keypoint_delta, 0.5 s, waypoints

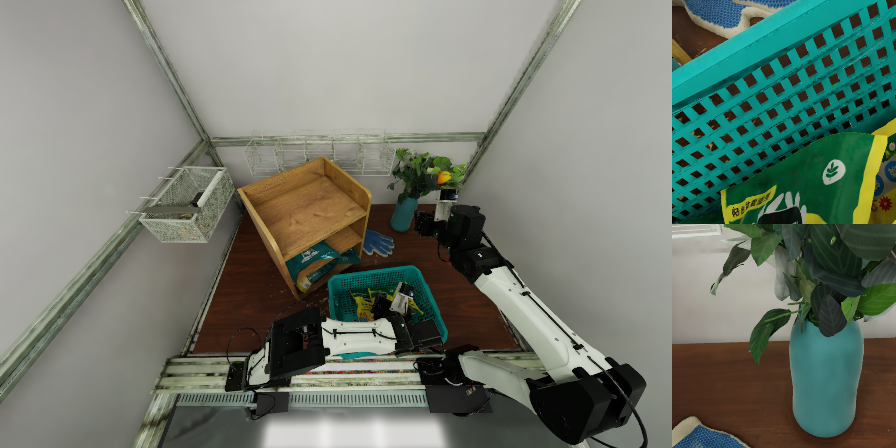R 296 479 449, -6 34 94, 100 9 4, 60. L 172 687 238, 5 56 83, 92 30 -26, 62. Camera 789, -1 76 65, 100 1 0

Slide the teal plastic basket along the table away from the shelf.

R500500500505500500496499500 L491439483500493508489492501
